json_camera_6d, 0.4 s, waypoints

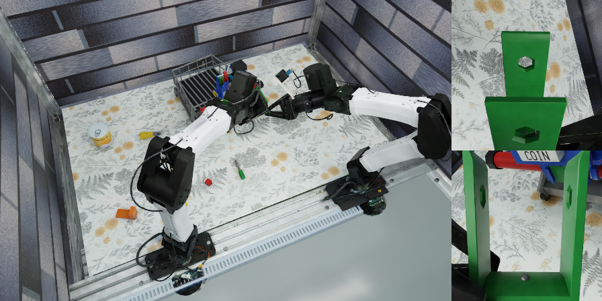R 137 -125 1044, -88 19 44, 35 -38 85, 16. L 108 -135 1017, 49 -15 86, 76 -42 -50, 36. Camera 955, 0 -59 -81
{"right": {"position": [0.137, -0.125, 1.044], "rotation": [-0.329, -0.904, -0.271, 0.352, -0.384, 0.854], "gripper": 0.016}, "left": {"position": [0.108, -0.135, 1.017], "rotation": [-0.438, -0.895, 0.087, 0.757, -0.419, -0.501], "gripper": 0.036}}

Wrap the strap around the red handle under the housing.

{"right": {"position": [0.137, -0.125, 1.044], "rotation": [-0.329, -0.904, -0.271, 0.351, -0.384, 0.854], "gripper": 0.000}, "left": {"position": [0.110, -0.136, 1.016], "rotation": [-0.441, -0.893, 0.084, 0.757, -0.421, -0.500], "gripper": 0.036}}
